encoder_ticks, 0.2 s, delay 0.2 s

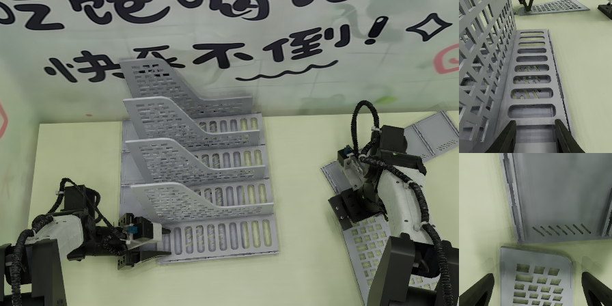R joints -14 107 70 -54 0 -33, 314 -307 25, -2 1 -100, 33 -95 -1, 93. L joints 4 110 47 -34 64 98, 268 99 25, 2 -90 -43, -100 -1 -1, 40. Camera 56 -22 1050, 36 -2 -93, -5 -100 0
1890,3260,2839,1434,2047,1675,93,2097,3300,2582,1665,2778,3162,40

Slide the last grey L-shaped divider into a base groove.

1893,3262,2831,1447,2044,1680,94,2096,3305,2574,1674,2732,3160,40
